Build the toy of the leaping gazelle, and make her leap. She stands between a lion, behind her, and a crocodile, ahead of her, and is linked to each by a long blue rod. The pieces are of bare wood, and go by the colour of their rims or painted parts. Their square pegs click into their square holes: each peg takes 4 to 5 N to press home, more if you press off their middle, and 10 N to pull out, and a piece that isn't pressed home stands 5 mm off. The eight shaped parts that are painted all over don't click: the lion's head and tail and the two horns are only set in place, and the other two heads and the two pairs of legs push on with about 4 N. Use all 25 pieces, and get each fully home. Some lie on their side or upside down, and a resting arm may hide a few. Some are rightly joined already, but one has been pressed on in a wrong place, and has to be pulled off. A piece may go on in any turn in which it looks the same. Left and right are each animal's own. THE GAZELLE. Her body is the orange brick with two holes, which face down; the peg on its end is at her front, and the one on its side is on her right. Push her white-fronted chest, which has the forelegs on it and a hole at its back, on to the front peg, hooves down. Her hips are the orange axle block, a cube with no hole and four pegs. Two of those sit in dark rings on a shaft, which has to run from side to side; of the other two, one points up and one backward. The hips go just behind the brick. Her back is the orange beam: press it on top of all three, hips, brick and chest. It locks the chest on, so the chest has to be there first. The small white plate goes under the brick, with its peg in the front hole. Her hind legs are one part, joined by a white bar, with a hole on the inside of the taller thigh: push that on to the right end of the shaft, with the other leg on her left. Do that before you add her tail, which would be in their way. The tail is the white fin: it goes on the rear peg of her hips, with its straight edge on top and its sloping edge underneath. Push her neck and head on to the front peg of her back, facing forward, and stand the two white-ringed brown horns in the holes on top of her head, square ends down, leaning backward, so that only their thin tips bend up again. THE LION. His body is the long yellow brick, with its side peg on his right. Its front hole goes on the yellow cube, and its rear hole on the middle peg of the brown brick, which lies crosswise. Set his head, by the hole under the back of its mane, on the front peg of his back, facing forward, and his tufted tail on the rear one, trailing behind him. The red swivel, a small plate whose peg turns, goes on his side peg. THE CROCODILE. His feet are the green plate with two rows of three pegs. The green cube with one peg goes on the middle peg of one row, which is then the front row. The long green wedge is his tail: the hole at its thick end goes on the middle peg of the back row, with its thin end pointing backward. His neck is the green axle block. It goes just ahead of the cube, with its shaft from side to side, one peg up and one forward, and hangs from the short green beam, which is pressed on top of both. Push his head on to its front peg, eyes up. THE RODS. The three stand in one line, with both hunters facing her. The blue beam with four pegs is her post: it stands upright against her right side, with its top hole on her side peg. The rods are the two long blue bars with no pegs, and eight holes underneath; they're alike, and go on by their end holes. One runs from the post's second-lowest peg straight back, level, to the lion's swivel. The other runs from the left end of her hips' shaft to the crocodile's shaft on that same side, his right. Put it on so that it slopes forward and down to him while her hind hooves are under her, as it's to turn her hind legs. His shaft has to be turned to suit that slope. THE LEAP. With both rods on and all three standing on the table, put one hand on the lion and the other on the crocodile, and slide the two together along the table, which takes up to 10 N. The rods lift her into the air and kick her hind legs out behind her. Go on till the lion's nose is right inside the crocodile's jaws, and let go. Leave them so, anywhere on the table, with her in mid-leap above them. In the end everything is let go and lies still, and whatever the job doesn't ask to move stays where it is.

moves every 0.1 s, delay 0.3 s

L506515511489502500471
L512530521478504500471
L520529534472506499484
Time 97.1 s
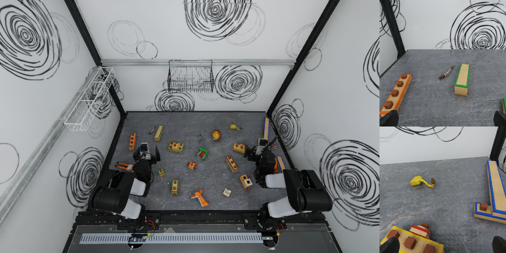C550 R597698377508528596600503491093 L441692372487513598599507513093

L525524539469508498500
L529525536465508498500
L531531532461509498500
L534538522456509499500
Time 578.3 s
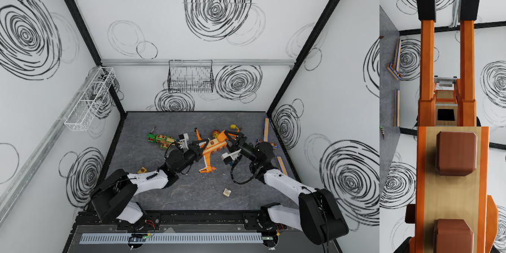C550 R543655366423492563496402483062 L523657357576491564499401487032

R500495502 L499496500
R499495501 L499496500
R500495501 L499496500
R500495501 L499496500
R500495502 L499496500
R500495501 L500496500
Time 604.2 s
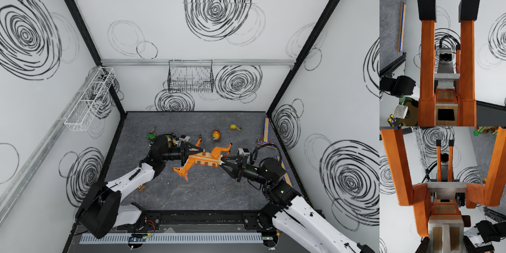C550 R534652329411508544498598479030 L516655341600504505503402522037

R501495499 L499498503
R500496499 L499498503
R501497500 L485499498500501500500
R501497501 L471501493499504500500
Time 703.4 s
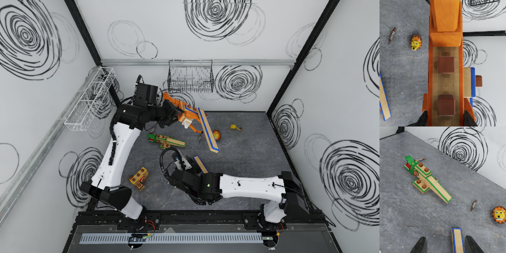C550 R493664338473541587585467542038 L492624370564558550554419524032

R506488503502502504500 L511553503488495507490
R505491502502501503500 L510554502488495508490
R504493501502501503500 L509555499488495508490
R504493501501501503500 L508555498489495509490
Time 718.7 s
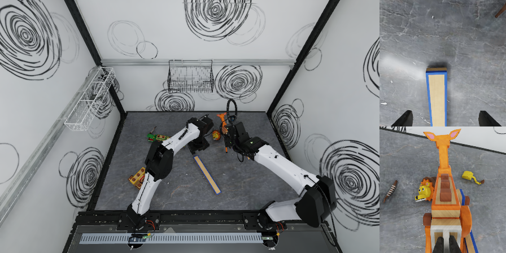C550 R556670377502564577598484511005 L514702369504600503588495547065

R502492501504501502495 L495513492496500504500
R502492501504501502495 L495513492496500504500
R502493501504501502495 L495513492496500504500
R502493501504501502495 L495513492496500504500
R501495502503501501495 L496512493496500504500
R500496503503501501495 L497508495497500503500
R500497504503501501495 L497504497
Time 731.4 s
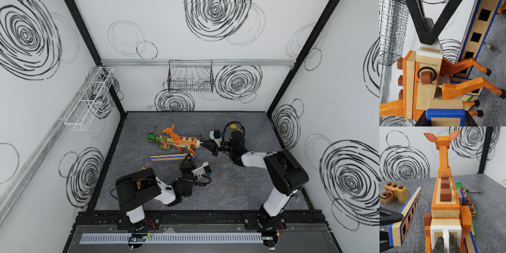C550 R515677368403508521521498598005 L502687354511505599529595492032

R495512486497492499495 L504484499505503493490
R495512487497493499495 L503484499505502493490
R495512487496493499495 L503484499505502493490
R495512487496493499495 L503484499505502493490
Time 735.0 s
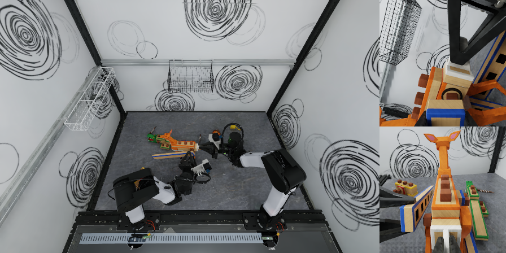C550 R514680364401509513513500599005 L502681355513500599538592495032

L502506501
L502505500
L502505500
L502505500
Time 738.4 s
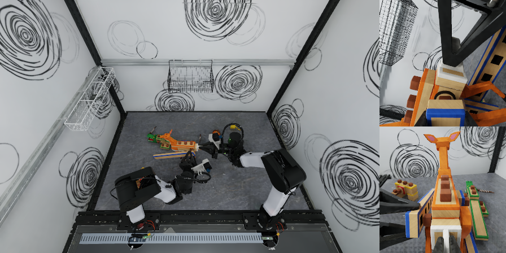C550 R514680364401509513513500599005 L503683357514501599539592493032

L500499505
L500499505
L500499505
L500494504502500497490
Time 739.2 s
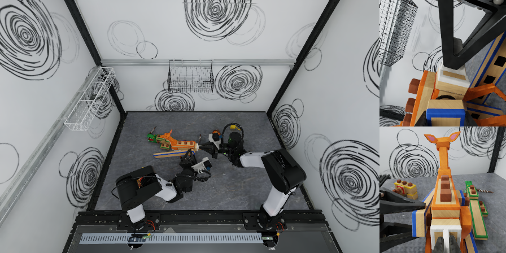C550 R514680365401509514514500599005 L503683359513502599539592493032

L499509500498500504490
L498511500497500505490
L494504501499497502490
R500498500 L490498502501495499490
R500497500 L493497502501497499490
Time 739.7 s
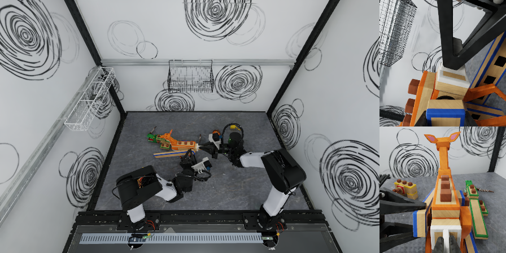C550 R514681365401509514514500599005 L503683359513502599538592493032

R500497500 L497497501501499499490
R499497500 L500497501501500499490
R499497500 L500497501
R500497500 L500497501
R500497500 L499497501
R499497500 L499497501
R500497500 L499496501
R500497500 L499496501
R499497500 L499497501
R499497500 L499497501
R500497500 L499497501
R500497500 L499497501
R500497500 L499497501
R499497500 L499497501
R499497500 L499497501
R500497500 L499497500
R500497500 L499497500
R499497500 L500497500
R499497500 L500497500
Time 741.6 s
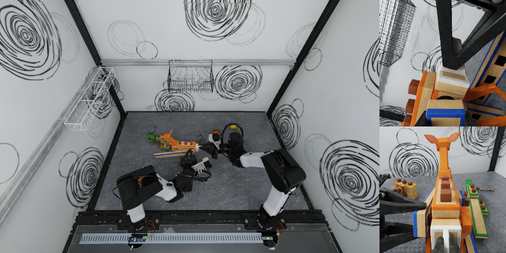C550 R514681365401509514514500599005 L503684359513502599538592493032

R500497500 L500497500
R500497500 L500497500
R499497500 L500497500
R499497500 L500497500
R500497500 L500497500
R500497500 L500497500
R499498500 L500497500
R499498500 L500498500
R500498500 L500498500
R498498492499496500495 L499497503500500498490
R496497484498492500495 L499496506500500497490
R494498474497487501495 L498496507500499497490
R493499465495482501495 L497495508500498496490
R492500456494478501495 L496495507500498496490
R491501448492474501495 L496495507500498497490
R492501449493474501495 L496495507500498497490
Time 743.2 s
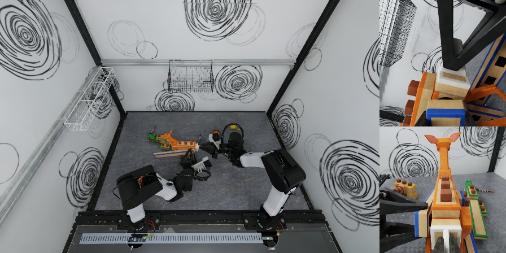C550 R514680365401509514514500599005 L504683360514502599539592493032

R492501450493475501495 L495495507500498498490
R492501450493475501495 L495495507500498498490
R492501450493475501495 L495495507500497498490
R494500466495483500495 L496496505500498498490
R496499483498491500495 L497497502
R498499493499497500495 L499498501500500498490
R500498503500502500495 L500499500
R500497502
R500498501
R500498501
R500498501
R499498501
R499498501
R500498501
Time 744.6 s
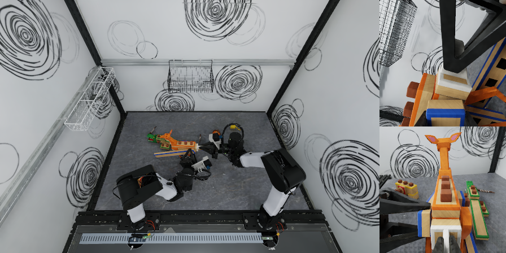C550 R514680364401508513513500599005 L504683360514502599540591493032

R500498501
R499498501
R499498501
R500498501
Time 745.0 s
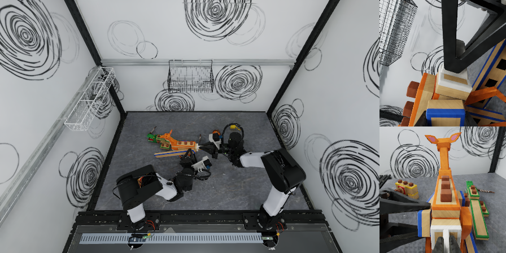C550 R514680364401508513513500599005 L504683360514502599541591493032

R500498501
R500498501
R499498501
R499498501
R500498501
R500498501
R500498501
R499498501
R499498501
R500498501
R500498501
R500498501
R500498501
R499498501
R503504501501500501495 L502504499500500501490
R506510501501500503495 L505508497
R507515501501500504495 L506513497501500502490
R507520499500500505495 L507518497500500503490
R507522498499499505495 L506520497500500504490
R507518498500499505495 L506516496
R507515498501499505495 L506514496502499502490
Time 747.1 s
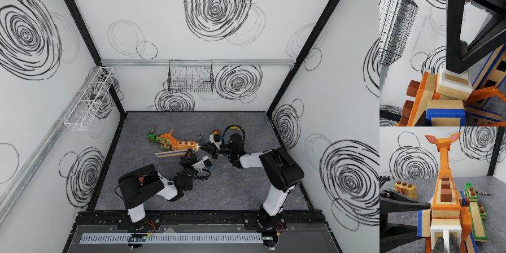C550 R515682365401505514514498599005 L504684360514501599542591493032

R507514498501499505495 L506513496
R506512498501500504495 L505510496
R505511498500500503495 L504510496501500502490
R504510498499500502495 L503510496500500503490
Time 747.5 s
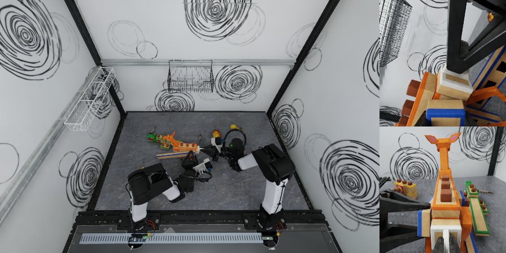C550 R516687364401500514514499599005 L506689360513501599539592494032

R504513499 L503513497499500504490
R504516499496500501495 L503516496499500506490
R504517499495500500495 L504518496498500506490
R504515498496500500495 L503515496498500505490
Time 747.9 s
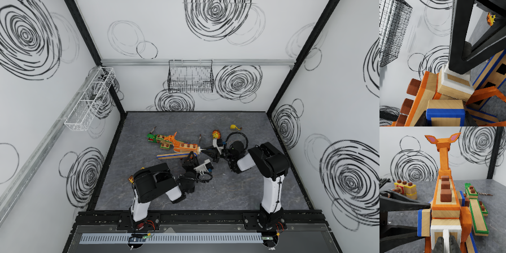C550 R517688364401497514514497599005 L507690360513500599540592495032

R503511499497500500495 L502512496499500504490
R502509499 L502510497499500504490
R502509499497500499495 L501510497499500504490
R502509499497500499495 L501510497499500504490
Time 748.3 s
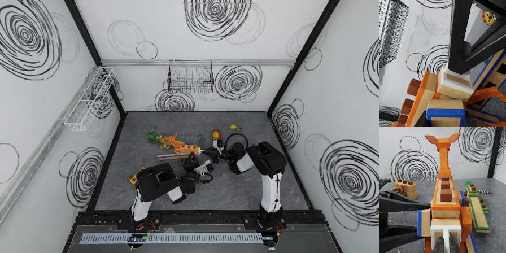C550 R518690364401496514514499599005 L507692360513501599538592494032

R502509499497500499495 L501510497499500504490
R502509499497500499495 L501511496499500504490
R502510499497500499495 L501511497499500504490
R502510499497500499495 L501511497498500504490
R502510499497500499495 L501511497498500504490
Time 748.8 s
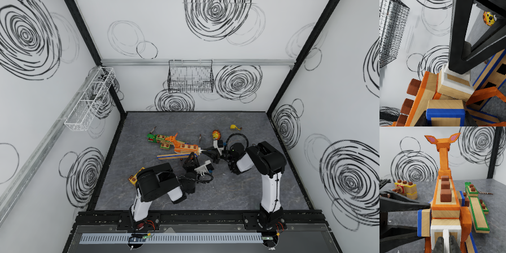C550 R518690364401495514514499599005 L507692360513500599538592495032

R502510499497500499495 L501511497498500504490
R502510499497500499495 L501511496498500504490
R501510499497500499495 L501511496498500504490
R501509499497500498495 L501510497498500504490
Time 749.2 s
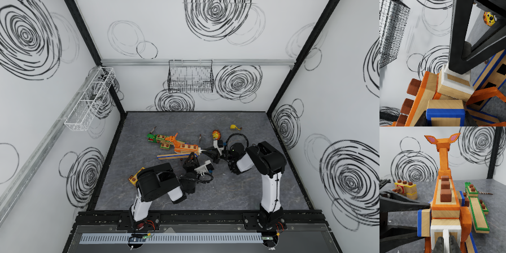C550 R518690364401495514514498599005 L507692360513500599538592495032

R501508499497500498495 L500510497499500503490
R501507499497500498495 L500509497499500503490
R501507499497500498495 L500509497
R501506499497500498495 L501508497
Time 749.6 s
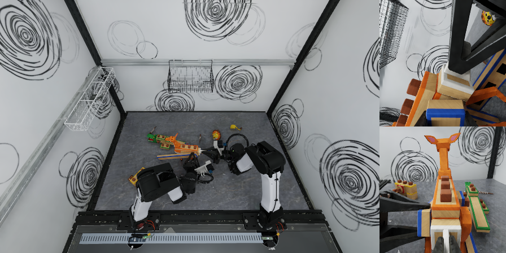C550 R518691364401495514514499599005 L507693360514501599537593494032

R501506499497500498495 L501508497
R501506499497500498495 L500508497
R501506499497500498495 L500508497
R501506499497500498495 L500508497
R501506499497500498495 L500508497
R501506500497500498495 L500508497
R500506500497500499495 L500508497
R500505500497499499495 L499507498
R500505501497500499495 L499507498499500503490
R500505501497500499495 L500507498498500503490
R500505501497500499495 L499507498498500503490
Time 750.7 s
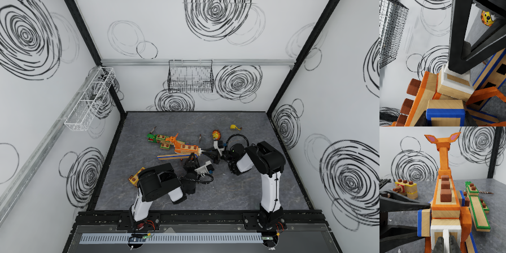C550 R518691363401495514514499599005 L508693359514500599537593495032

R500505500497500499534 L499507498498500503534
R500505501497500499534 L499507498498500503534
R500504501497500499523 L500507498498500503523
R500501503 L500507498498500503500
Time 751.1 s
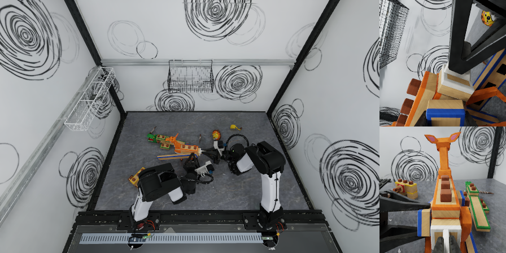C550 R518691363401495514514499599010 L508693359514500599537593495037

R500499503 L500507498498500503500
R500498503 L500507498498500503500
R503497503 L499504495498500501500
R506497502 L498501492498500499500
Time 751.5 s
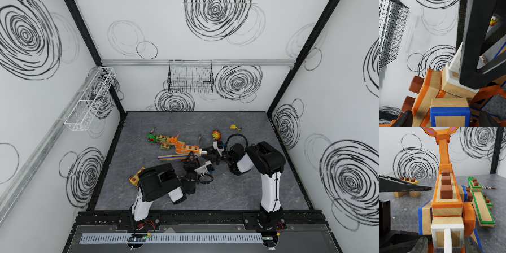C550 R518693363401497513513503599038 L507693359513500599537593495065

R509498502499501500500 L497507487494499496500
R511498502 L496513483490498493500
R511497502499501501500 L493515477485496486500
R510496502 L490517474482494482500
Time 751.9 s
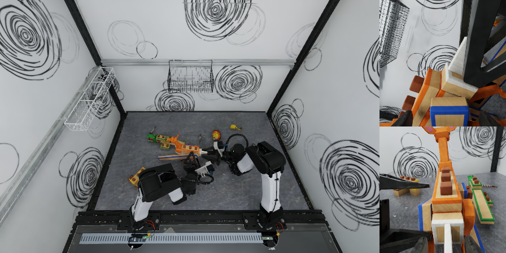C550 R520694362401498513513504599038 L508693358513500599539592494065

R506494502 L484512471482492478500
R502492503502501502500 L478510470483490478500
R500492503 L470508468486488478500
R500492503 L464505468488487479500
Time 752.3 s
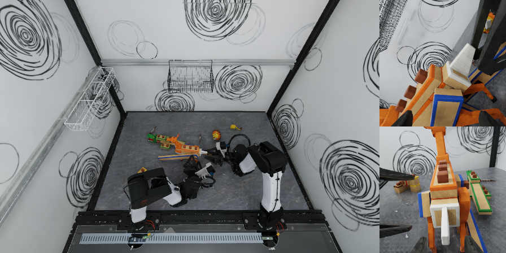C550 R523696362401500514514507599038 L509691351513510599557580484065

R500492503 L457500469491486480500
R500492503 L451495470493485480500
R500492503 L446490471496485480500
R500492503 L442487472499486481500
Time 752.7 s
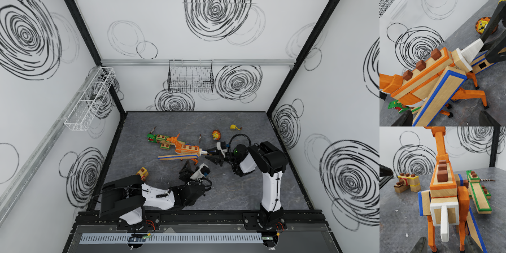C550 R523696362401500514514507599038 L503688341510520598579559480065

R500493503 L440488477499487482500
R500494503 L439490482498488483500
R500495503 L441500495492484484500
R500496503 L444510505486480485500
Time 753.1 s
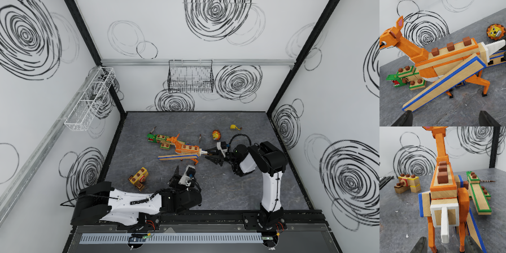C550 R523695362401499514514506599038 L490681333506523597594533486065

R500497503 L444522514479475486500
R500497503 L444531516474472486500
R500497503 L444533510473470484500
R500497503 L447533504473469482500
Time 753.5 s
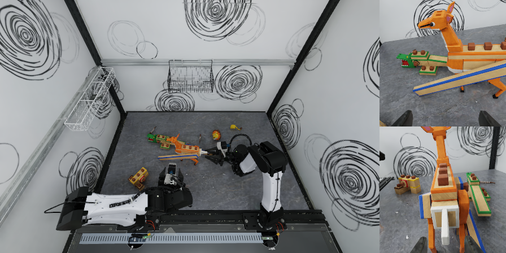C550 R523695362401498514514506599038 L475680335494532594599510503065

R499497502 L449532495474468480500
R499497502 L450531489475467478500
R499497502 L453529482476466476500
R499497502 L456527477478465475500
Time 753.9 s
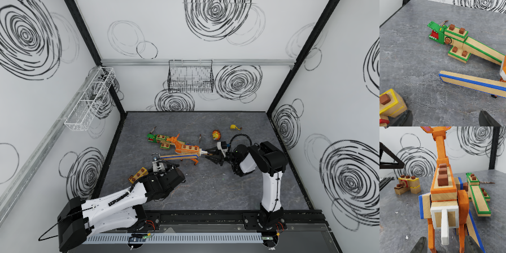C550 R523695362401498514514506599038 L461686341474553581594495534065

R499497502 L462524472479465474500
R499497502 L466522468480464473500
R499497502 L472519465482463471500
R499498502 L476517463484461470500
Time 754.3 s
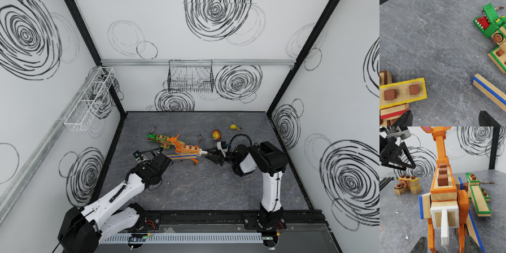C550 R523695362401498514514506599038 L444692342464576554567481572065

R500498501 L482513462486461469500
L486510461487460468500
L492506462489459467500
L496504463490458466500
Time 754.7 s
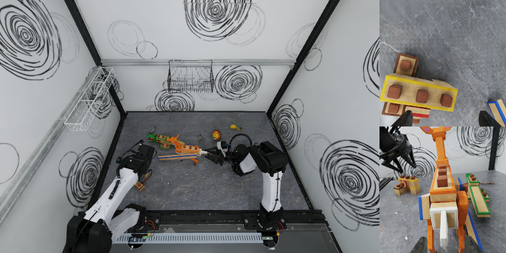C550 R523694363401498514514505599038 L433695337470590532525474593065

L501501465492458465500
L504498467493458465500
L506494470495459465500
L507492474497459466500
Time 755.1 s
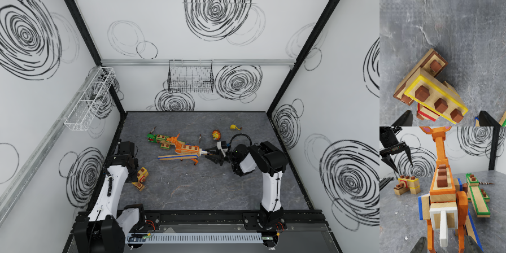C550 R523694363401498514514506599038 L426695332488597521474476594065

L507496479499465471500
L506501484500471477500
L512509486497482482500
L516515486494490486500
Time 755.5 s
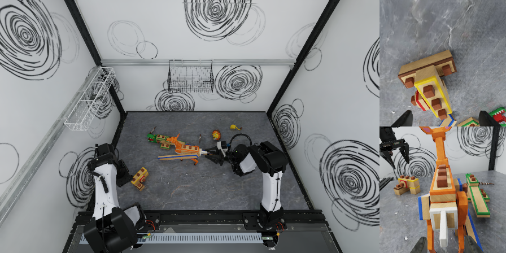C550 R523694363401498514514505599038 L420692328505597523432486572065

L518516487493496489500
L517513486493497491500
L515509486494498492500
L515508486494498492500
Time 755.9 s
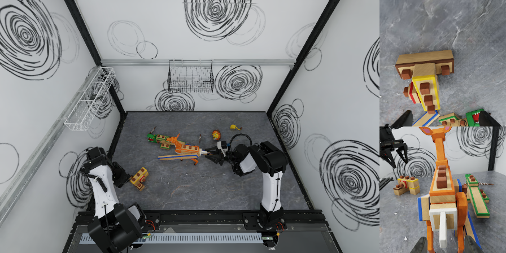C550 R523694363401498514514505599038 L420693328510596526422491562065

L515508485494498492500
L515508485493498492500
L515508485493499492500
L515508485493499492500
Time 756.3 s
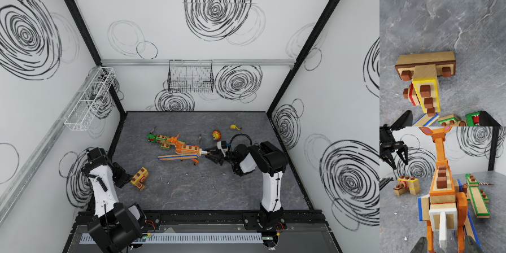C550 R523694363401498514514505599038 L420694328510596526422491561065

L515508485493499492500
L515508485493499492500
L515508485493499492500
L515508484493499492500
L514507485493499493500
L512505487494499494500
L510503489495499495500
L509503490496499495500
L509503490496499495500
L509503490496499496500
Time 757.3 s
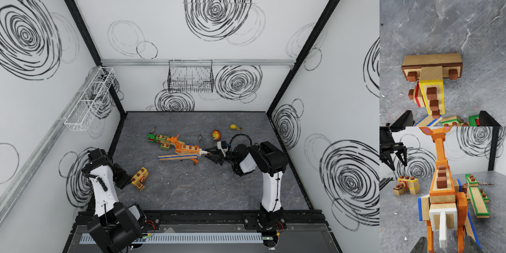C550 R523694363401498514514505599038 L421694327512596524421495561065

L509503490496500496500
L508503490496500496500
L508503490496499496500
L508503490496500496500
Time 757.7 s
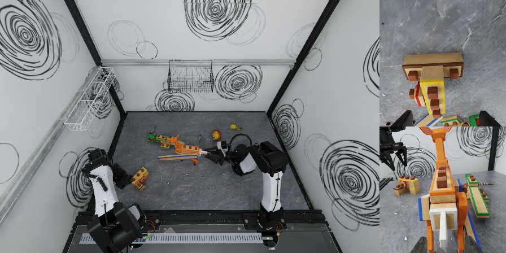C550 R523694363401498514514505599038 L421694327513596524421495561065

L508503490496500496500
L508503490496500496500
L508503490496500496500
L508506493497499497500
L506509497499498499500
L507515498499498499500
L507518500500497499500
L505513502
L502512505
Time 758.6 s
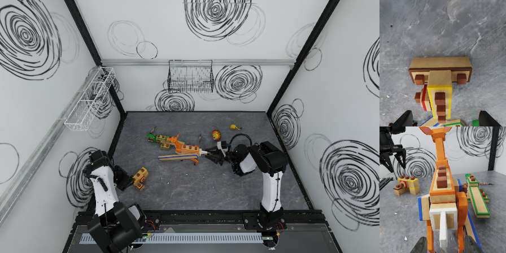C550 R523694363401498514514505599038 L423697325515597522420499560065

L500510508
L501511507
L501510506
L500506506
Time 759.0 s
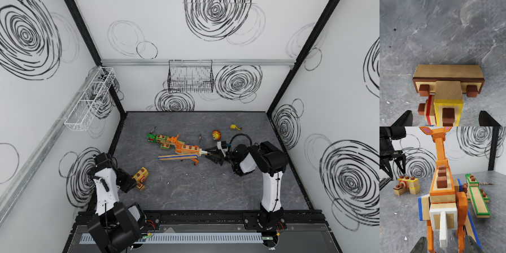C550 R523694363401498514514505599038 L425703325516597521419501559065

L499506505
L499507505
L501509504
L501509504
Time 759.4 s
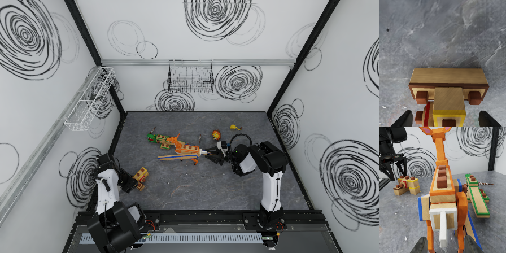C550 R523694363401498514514505599038 L425705326515596522419500559065

L500507504
L499504504
L499502503
L500501502
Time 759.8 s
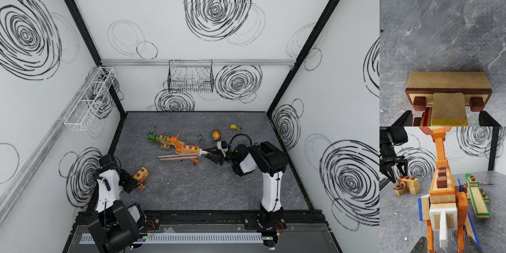C550 R523694363401498514514505599038 L426708326516596522419500559065

hold
hold
hold
L500501501499500500460
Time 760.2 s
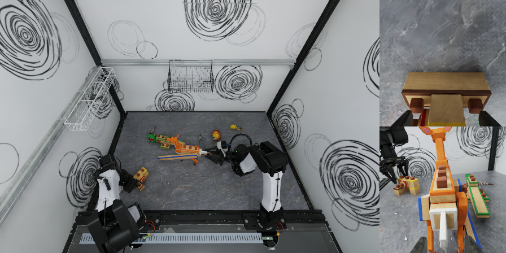C550 R523694363401498514514505599038 L426708326515596522419499559065

L500501501499500500460
L499500501499500500472
L499500500499500500487
L499500501499500500487
L500500501499500500487
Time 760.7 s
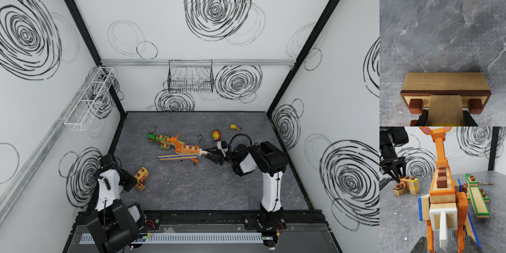C550 R523694363401498514514505599038 L426708327516596522419500559032

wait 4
L502492497498501499490
L505483493497501498490
L503475494498507500490
L500468497499513503490
L496471503501527508490
L495477506501539511490
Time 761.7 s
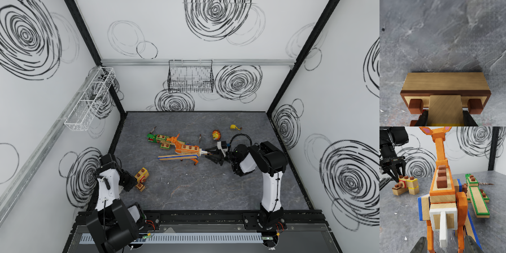C550 R523694363401498514514505599038 L427706325517597519419503559032

L496487506499549512490
L496492506498554512490
L496493507498557511490
L495492509499558511490
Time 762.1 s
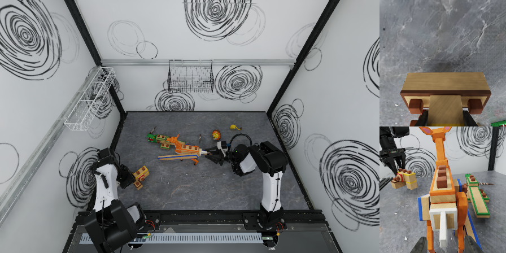C550 R523694363401498514514505599038 L426700328515598516440497580032

L495493510499559510490
L495493510498559509490
L495494510497559508490
L495494510497560507490
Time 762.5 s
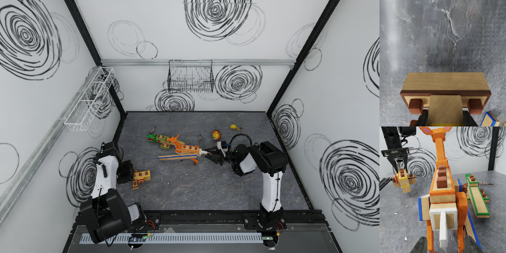C550 R523694363401498514514505599038 L426700330513599507484495599032

L496495510496560506490
L496495510496560506490
L496495511495560505490
L496495511494560504490
